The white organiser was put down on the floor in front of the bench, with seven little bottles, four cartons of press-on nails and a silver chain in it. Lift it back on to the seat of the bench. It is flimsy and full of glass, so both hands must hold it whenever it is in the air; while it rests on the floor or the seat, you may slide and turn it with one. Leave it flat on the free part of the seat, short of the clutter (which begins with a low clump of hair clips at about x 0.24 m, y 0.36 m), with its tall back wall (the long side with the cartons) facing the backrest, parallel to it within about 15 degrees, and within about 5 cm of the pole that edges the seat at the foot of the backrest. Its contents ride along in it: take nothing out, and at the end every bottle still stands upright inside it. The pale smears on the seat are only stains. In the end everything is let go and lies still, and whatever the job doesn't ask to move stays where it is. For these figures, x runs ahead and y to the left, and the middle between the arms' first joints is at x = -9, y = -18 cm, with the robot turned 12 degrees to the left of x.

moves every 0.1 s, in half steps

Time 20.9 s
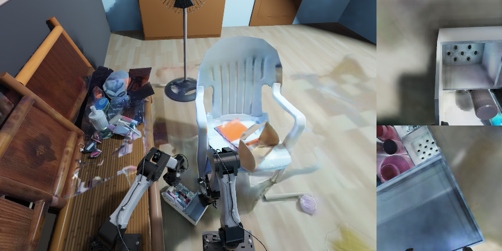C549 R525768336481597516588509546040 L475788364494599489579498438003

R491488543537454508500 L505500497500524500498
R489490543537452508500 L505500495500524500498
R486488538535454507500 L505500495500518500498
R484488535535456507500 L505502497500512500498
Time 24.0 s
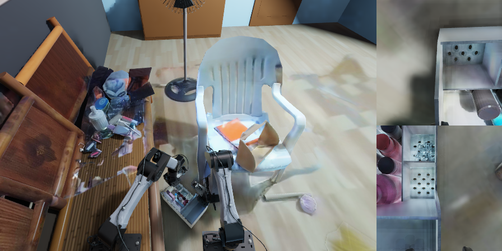C549 R520779344469591528566500575040 L474788364492599490572499431003

R496516514 L503500497
R495514511 L503500497
R495516511 L503500497
R495516511 L503500497
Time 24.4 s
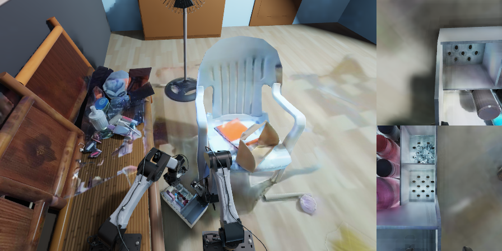C549 R520780344468591528566500575040 L474788364492599490572499431003

R497512512 L503500497
R499508510 L503500497
R501506511 L503500497
R502506509 L503500497
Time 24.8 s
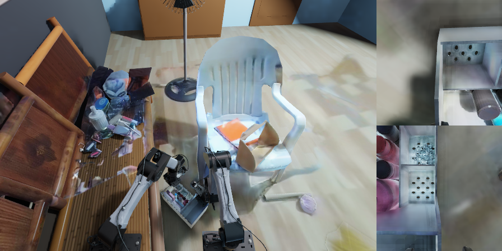C549 R519781345468591528567500575040 L474788364492599490572499431003

R502506509 L503500497
R502504507 L503500497
R503504503 L503500497
R504502501 L503500497
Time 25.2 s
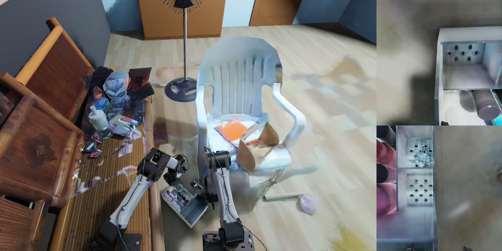C549 R519782346469591529568500574040 L474788364492599490572499431003

R504502501 L503500497
L503500497
L503500497
L503500497
